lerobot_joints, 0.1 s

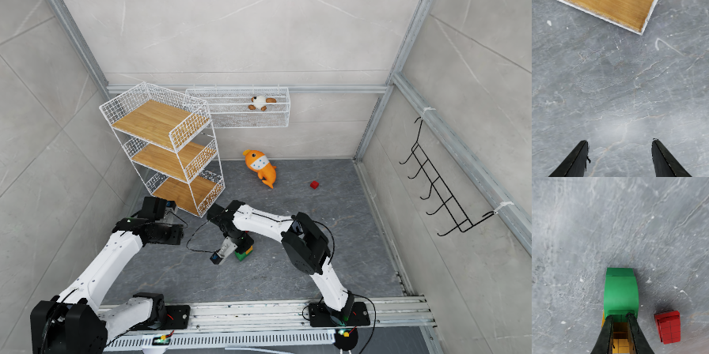R joints 57 122 99 -68 0 -76, 219 35 67, -1 -3 -100, 73 68 -3, 11. L joints -6 65 47 -51 -1 0, 246 280 125, 37 -4 -93, -9 -100 0, 56. Camera -135 -50 904, 65 -1 -76, -2 -100 0
{"right_j1.pos": 56.7, "right_j2.pos": 122.1, "right_j3.pos": 99.0, "right_j4.pos": -68.5, "right_j5.pos": 0.2, "right_j6.pos": -75.7, "right_grip.pos": 13, "left_j1.pos": -5.9, "left_j2.pos": 64.7, "left_j3.pos": 46.8, "left_j4.pos": -50.6, "left_j5.pos": -0.5, "left_j6.pos": -0.3, "left_grip.pos": 64}

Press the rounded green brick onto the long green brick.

{"right_j1.pos": 56.5, "right_j2.pos": 124.4, "right_j3.pos": 96.5, "right_j4.pos": -68.6, "right_j5.pos": 1.1, "right_j6.pos": -75.6, "right_grip.pos": 12, "left_j1.pos": -5.9, "left_j2.pos": 64.7, "left_j3.pos": 46.8, "left_j4.pos": -50.6, "left_j5.pos": -0.5, "left_j6.pos": -0.3, "left_grip.pos": 64}
